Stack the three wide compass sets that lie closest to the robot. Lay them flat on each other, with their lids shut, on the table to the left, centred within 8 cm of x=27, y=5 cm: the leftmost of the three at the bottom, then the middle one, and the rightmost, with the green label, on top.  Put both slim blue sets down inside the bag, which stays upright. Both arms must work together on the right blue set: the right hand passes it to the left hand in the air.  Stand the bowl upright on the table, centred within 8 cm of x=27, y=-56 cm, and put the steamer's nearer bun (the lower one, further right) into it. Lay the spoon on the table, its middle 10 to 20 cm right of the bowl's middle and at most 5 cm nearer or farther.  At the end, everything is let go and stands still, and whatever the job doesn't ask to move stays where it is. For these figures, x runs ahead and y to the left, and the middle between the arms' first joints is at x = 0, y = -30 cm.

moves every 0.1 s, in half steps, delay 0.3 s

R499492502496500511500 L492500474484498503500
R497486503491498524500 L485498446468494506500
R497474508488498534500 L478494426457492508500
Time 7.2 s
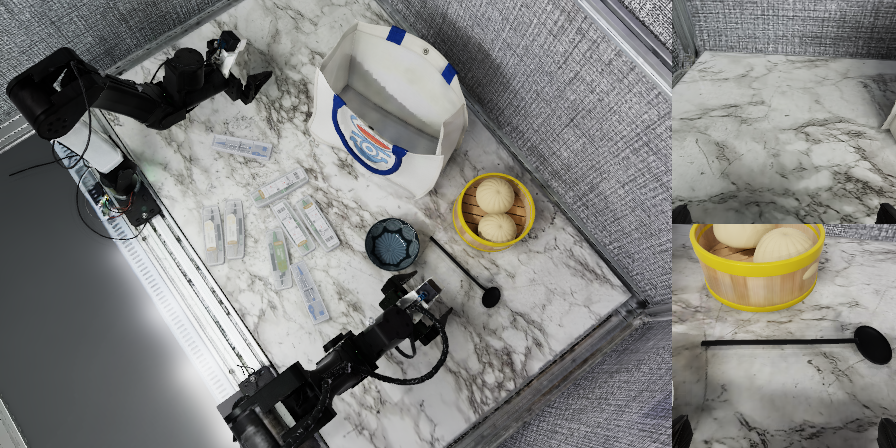C575 R550777285571547553562495422095 L455770410570531564568498427095

R496464511487496538500 L472500418449488512500
R487480506482498545495 L465520420441482517500
R477498498480498550495 L461528420439478521500
R472502496479498552493 L457528419439476523495
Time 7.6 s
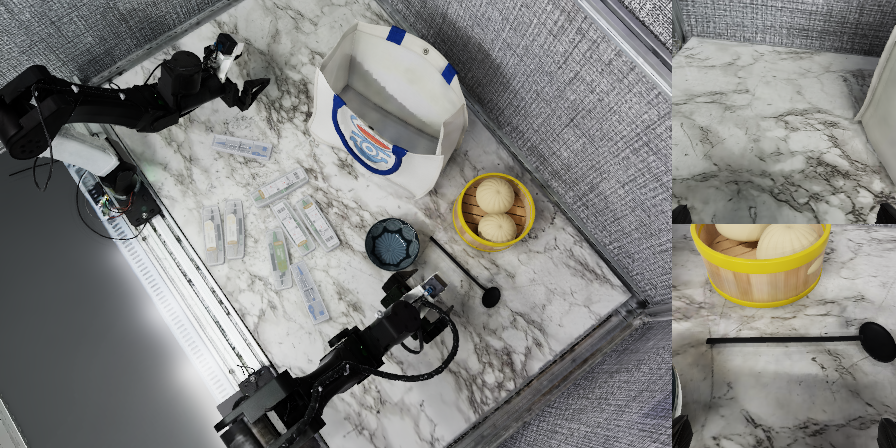C575 R551772287565555552563498423095 L454765400570540559568488427095

R471500498479498552495 L452526419441474523495
R470500500477498551490 L451520419443472524493
R468506499477498551492 L451516419444470525495
R464510500475500553488 L448512420446468525491
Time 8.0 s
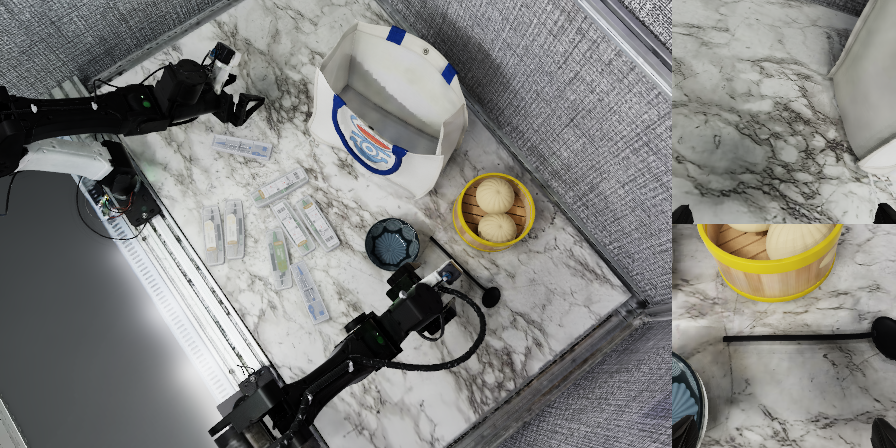C575 R550769289552571547564504423086 L451766386564560548573474437091

R461508503477498553489 L448508420449466524494
R460504505477498551488 L445506421451464525490
R456502505477498551488 L445506421453464526492
R453502507475498551488 L447506422454462528488
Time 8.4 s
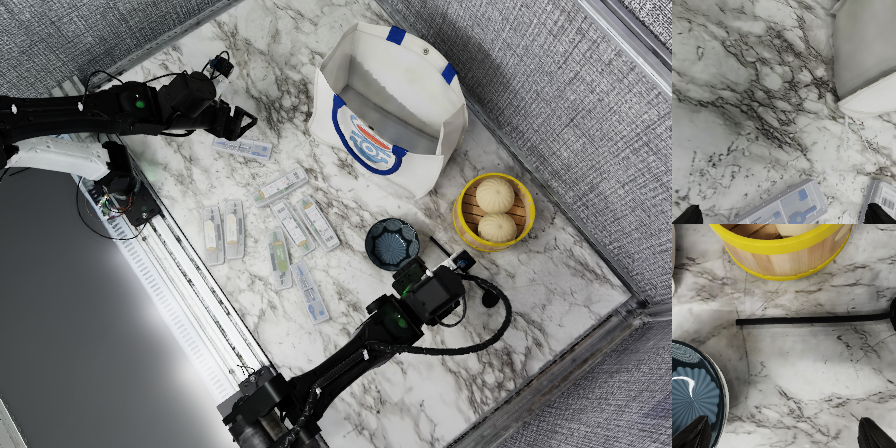C575 R549768290536585539563509423070 L448766372553577535581467452081

R450502510475498551488 L448506420453462530491
R448504509475498551488 L449506416454462533488
R447504506475498551488 L449504416455462531491
R447508505475498551493 L450506414456462533489
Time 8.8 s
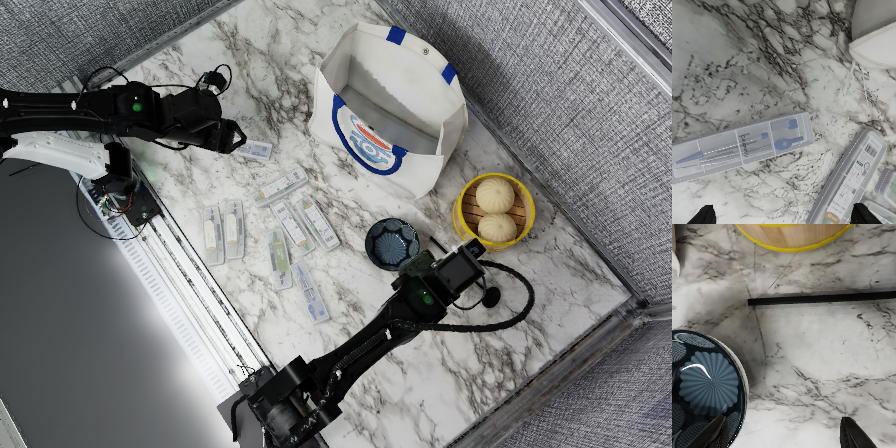C575 R547767293517594530561514422052 L444765359540589522590467470065

R447510505475498551500 L447506415456462533493
R451528501478498543500 L448506413457462536494
R453544496483500534500 L450506414459462536500
R459534490487500525500 L454512420464464536500
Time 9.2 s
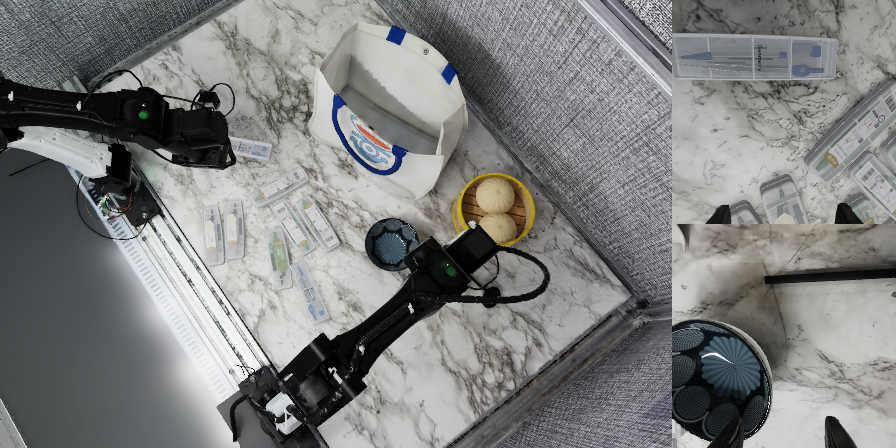C575 R545768297499598521559518421041 L440765346526596507596475490051

R469518491492500516500 L457516429469466533500
R475508493495500513500 L461518442474470531500
R475506493495500513500 L470512459481478523500
R475506493495500513500 L473518475487484519500
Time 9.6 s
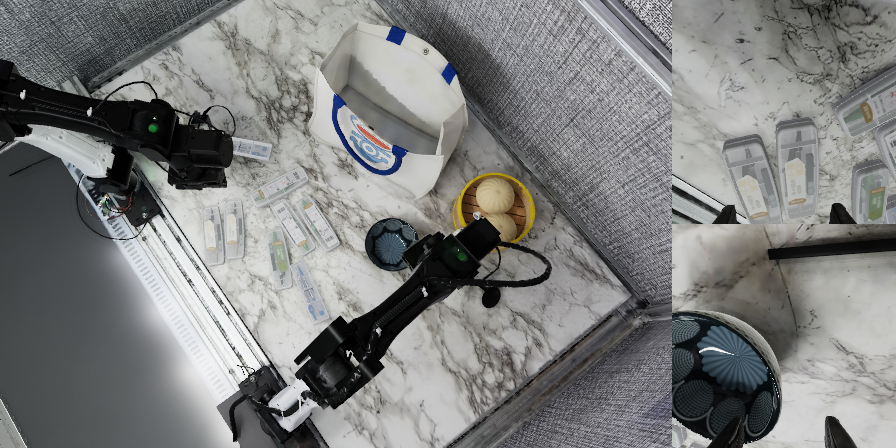C575 R542773297489598516558519421041 L437768335512599492599488507048

R477506494496500511500 L476522485493488514500
R477506494496500511500 L476528489495492513500
R477506492494500511500 L478528490497494514500
R477506492494500511500 L483526494498496512500
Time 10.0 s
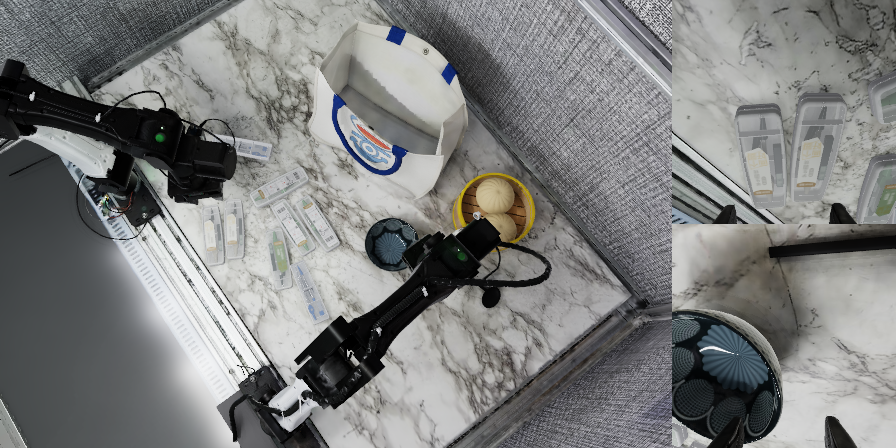C575 R542773298489598516558520421041 L436770330507599485599495516048

R477506492494500511500 L483524494499496510500
R477506492494500511500 L482524496499496510500
R477506492494500511500 L480522495499496510500
R479506493496500511500 L482516496499498510500
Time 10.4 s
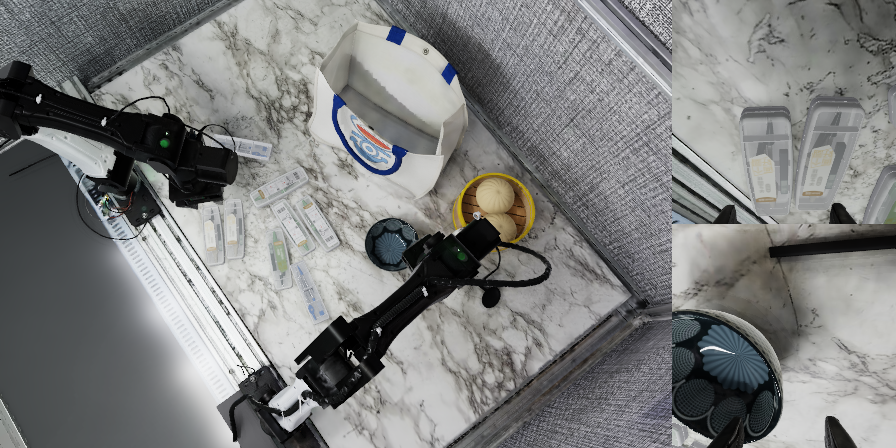C575 R542773298489598516558520421041 L435773329506599484598497517048

R485504495497500509500 L482512498499498510500
R491504497498500506500 L482508498499498510500
R494502498 L481508500499498510500
L478508501500498511500
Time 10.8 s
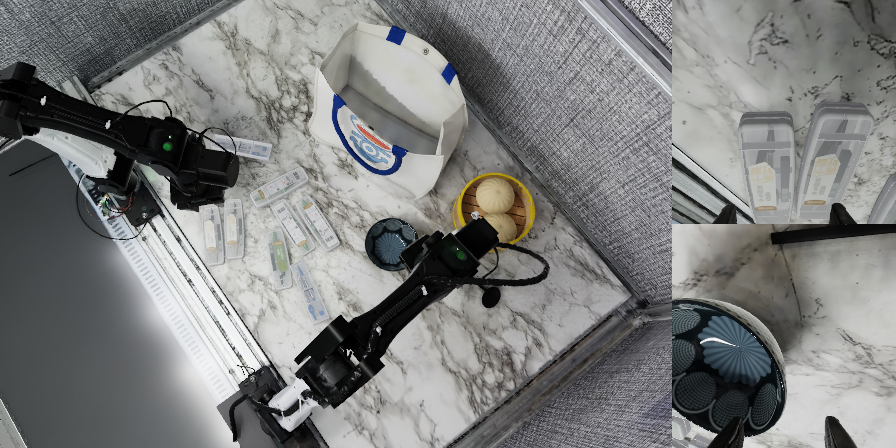C575 R539774297485598514557520420041 L435775329506598483598498518048

L478508501500498511500
L478508501500498511500
L478508501500498511500
L478508501500498511500
L478508501500498511500
L478508501500498511500
L478508503500498511500
L478506501500500511500
L482504502501500509500
L485502501502500507500
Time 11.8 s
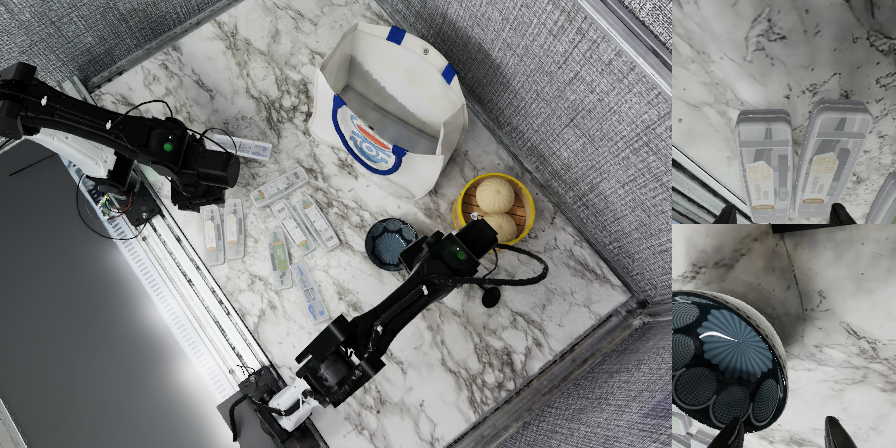C575 R539774297484598514557521420041 L435775328505598483598498518048

L487502502500500506500
L487502502500500506500
L487502502500500506500
L487502502502500507500
L487502502502500507500
L486502503502500507500
L486502503
L489502502
L489502502
L489500502
L489500502
L489500502
R498518506 L487516502
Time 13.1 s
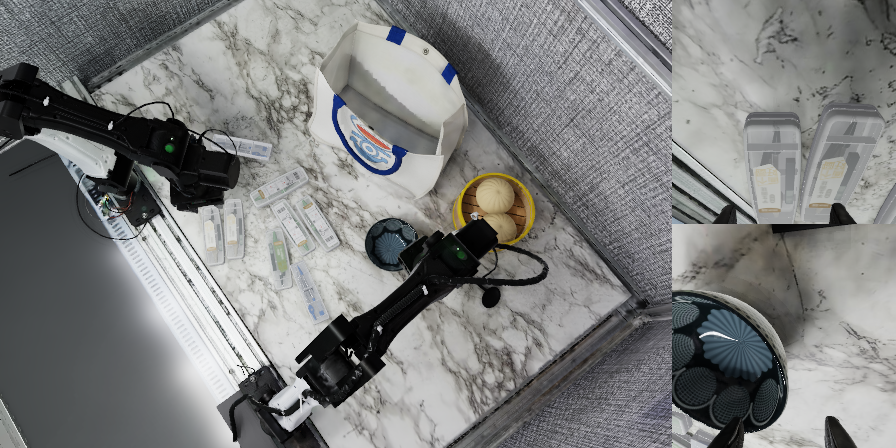C575 R539774297484598514557521420041 L434776328503598482598500518048

R495532509 L487530502
R496540511 L487540500
R503530514 L496528499
R509524516504502495500 L505518498
R512520515504502495500 L509512499
R510520514504500495500 L504514499
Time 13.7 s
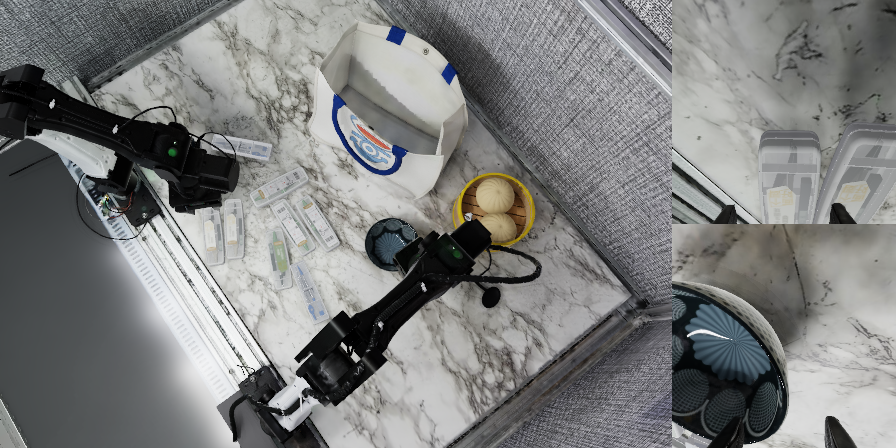C575 R536779296481598512556520420041 L432781328499599483598504518048

R508520513 L503516499
R509516512 L503512499
R509514512 L503508499
R509516512
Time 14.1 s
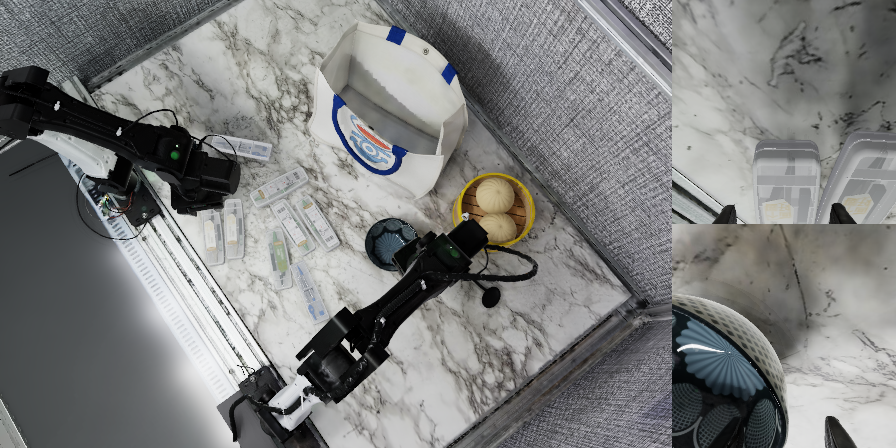C575 R536782297482598512556520420041 L432783328501599483598502518048

R507518511
R507514511
R507508509
R510502508
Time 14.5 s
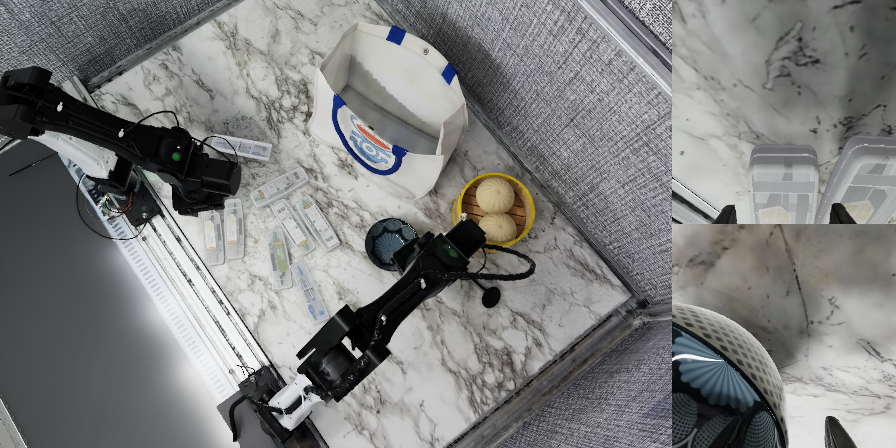C575 R536784298482598512557520420041 L433784328501598483598502518048

R508502507
R508502507
R508502507
R507502505
